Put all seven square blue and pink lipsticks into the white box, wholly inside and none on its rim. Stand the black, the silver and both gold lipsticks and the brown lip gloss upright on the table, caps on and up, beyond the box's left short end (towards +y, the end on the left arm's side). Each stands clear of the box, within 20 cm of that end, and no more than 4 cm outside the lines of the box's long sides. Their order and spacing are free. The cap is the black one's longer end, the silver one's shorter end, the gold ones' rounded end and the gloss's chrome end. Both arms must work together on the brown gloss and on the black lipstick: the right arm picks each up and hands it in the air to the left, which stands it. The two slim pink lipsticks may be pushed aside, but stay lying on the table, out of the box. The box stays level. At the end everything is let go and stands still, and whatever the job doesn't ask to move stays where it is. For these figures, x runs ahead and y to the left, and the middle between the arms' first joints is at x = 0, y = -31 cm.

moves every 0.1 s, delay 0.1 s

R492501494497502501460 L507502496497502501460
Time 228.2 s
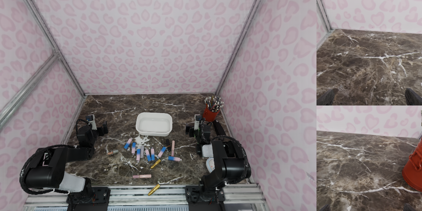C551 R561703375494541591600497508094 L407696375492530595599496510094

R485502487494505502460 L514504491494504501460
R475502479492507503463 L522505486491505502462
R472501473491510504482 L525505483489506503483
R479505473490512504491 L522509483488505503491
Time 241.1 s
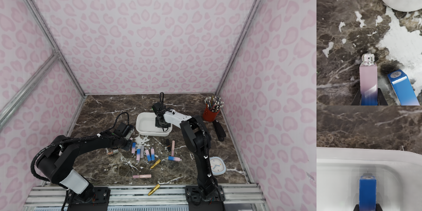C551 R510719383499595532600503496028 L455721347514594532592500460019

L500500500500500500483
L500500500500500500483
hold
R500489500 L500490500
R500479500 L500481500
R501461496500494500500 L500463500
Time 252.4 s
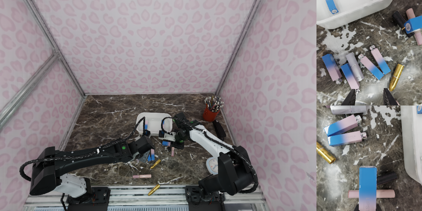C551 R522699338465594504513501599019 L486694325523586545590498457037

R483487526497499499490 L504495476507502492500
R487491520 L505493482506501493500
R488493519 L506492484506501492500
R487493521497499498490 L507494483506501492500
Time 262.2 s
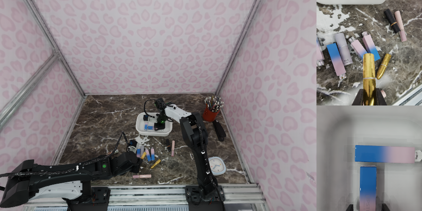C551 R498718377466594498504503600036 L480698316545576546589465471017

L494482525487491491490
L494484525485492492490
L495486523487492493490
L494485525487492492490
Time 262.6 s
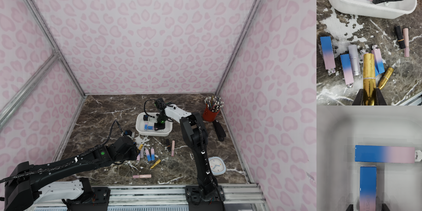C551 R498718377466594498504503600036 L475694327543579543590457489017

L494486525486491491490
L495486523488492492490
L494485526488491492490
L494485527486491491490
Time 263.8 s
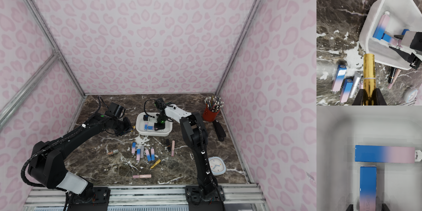C551 R498718377466594498504503600036 L462689359542586529577449539017

R500481500 L492491525484488491490
R499480501 L495491521487490492490
R494467501502506500500 L494493520487489492490
R491456499503511501500 L494495517485489492490
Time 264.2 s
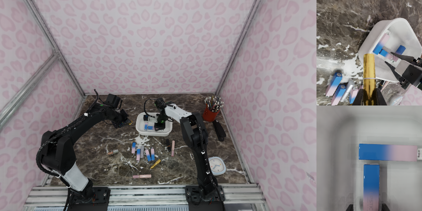C551 R498716376467594497504505600036 L458689370544587523568451555017

R492459498502511501500 L496494517487490492490
R486457494503514500500 L493496519487488493490
R484459491502518500500 L494497516485488492490
R485466490501518499500 L496496515486489492490
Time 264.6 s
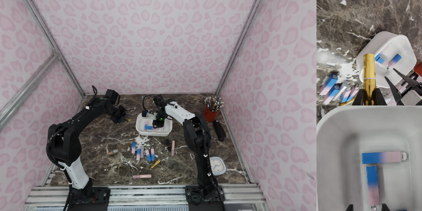C551 R496705374466594501514504599036 L455689377545587519559455567017

R483464488501520499500 L495499517485488492490
R482464487501522499500 L494501516483486492490
R485469491501520499500 L497500512486488493490
R481471487502522500500 L496503512484487492490
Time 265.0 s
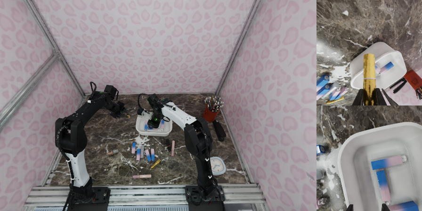C551 R489696368468594505530505595036 L452691386547587515548461578017

R478474484502525500500 L496505511482485491490
R483481489502520500500 L498502510485488492490
R481489486502522500500 L497507507484487492490
R480497486502525500500 L498508506482485491490
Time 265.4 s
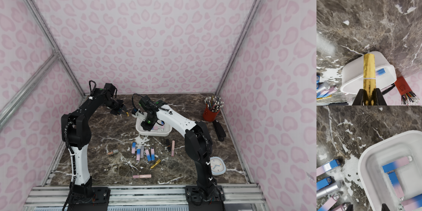C551 R482691361469595510545505589036 L449694392550586511536469588017

R478505484503529500500 L499511507480483490490
R474509482504530500500 L499515507479481490490
R475512487504531501500 L500515502478480489490
R478512493505532502500 L503514500478480489490
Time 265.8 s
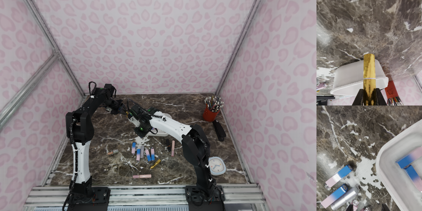C551 R475694352475596514564505577036 L447700396553584506519481596017

R481516497505533502500 L504512499481484490490
R482522497505533501500 L505511499485487492490
R483525498504533500500 L505510497490492494490
R485529498503532499500 L505508497493495495490
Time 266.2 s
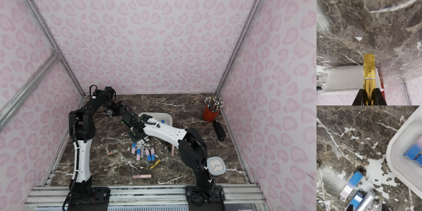C551 R469696346479595523582505557036 L446707397557582501504495600017

R490523503503524499500 L504506496495497495490
R491517505504524500500 L504504496495497496490
R490512506505523501500 L503503495495498496490
R489511506505520500500 L503501495495498496490
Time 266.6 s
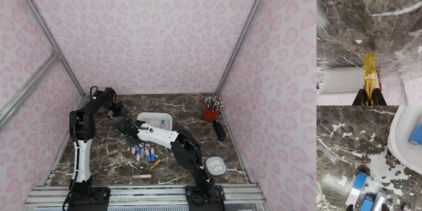C551 R467702344486596525593504537036 L447708397558581502502496600017

R490513503505519499500 L503501495495498496490
R493513503504518498500 L503501495495498497490
R495512503504518498500 L502502495496499497490
R496510505504515498500 L502502495496499498490
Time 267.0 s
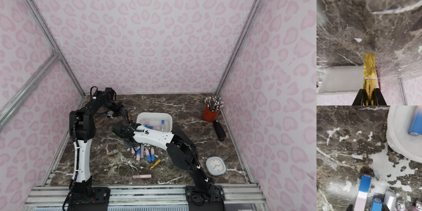C551 R464705343489595528598505521036 L447708397560580502501497600017

R496511504504514498500 L501501496497500499490
R496511504504514497500 L500500497
R496511504504512497500
R497510504504509497500 L500498500
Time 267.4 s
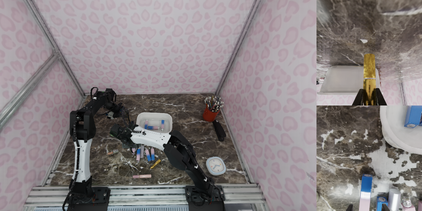C551 R463706342493595529599505509036 L447709395561579499500501600017

R500508505504506497500 L500497501
R500506506505504497500 L500497502
R499506507505502497500 L500497502
R499506506505502497500 L500498502
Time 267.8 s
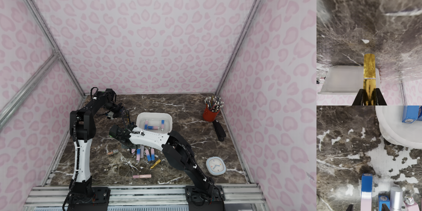C551 R463707342495595530600504504036 L447709395561579498500502600017

R498506505504501497500 L500498502
R498504504503501498500 L500498502
R499501503 L500498502
hold
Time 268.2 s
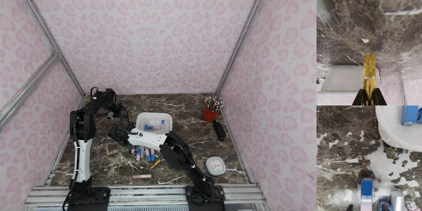C551 R462709343498594533600502503036 L447709395561579499500501600017

hold
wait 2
R499505504 L500504500
R498512507 L500509500
R498518509 L500511500
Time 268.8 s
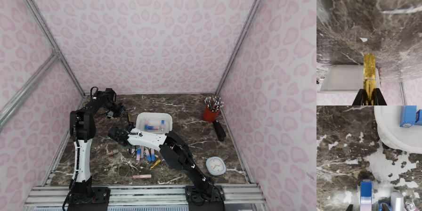C551 R462709343498594534600501503036 L447709396561579499500501600017

R498521509 L500512499
R499520507 L500512498
R502518505 L500510498
R504518504 L500509498
